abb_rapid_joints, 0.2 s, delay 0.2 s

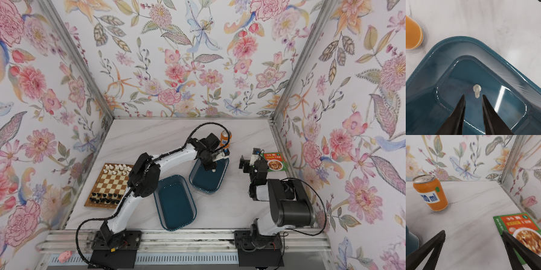R joints -2 89 16 53 4 -1, 369 -328 89, 94 -10 -34, -9 -99 4, 95. L joints -49 136 115 -48 9 24, 342 -124 54, 12 -37 -92, -96 -27 -2, 29. Camera -120 -60 882, 63 -1 -77, 0 -100 1
T_ROB_R: MoveAbsJ [-2.0,88.5,15.6,52.6,3.9,-0.6], vmax, fine, tool0;
T_ROB_R: g_MoveTo 94.6;
T_ROB_L: MoveAbsJ [-48.6,135.7,115.3,-48.1,9.0,24.0], vmax, fine, tool0;
T_ROB_L: g_MoveTo 28.7;

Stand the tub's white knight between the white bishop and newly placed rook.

T_ROB_L: MoveAbsJ [-49.0,136.9,114.8,-47.1,9.9,24.0], vmax, fine, tool0;
T_ROB_L: g_MoveTo 28.3;
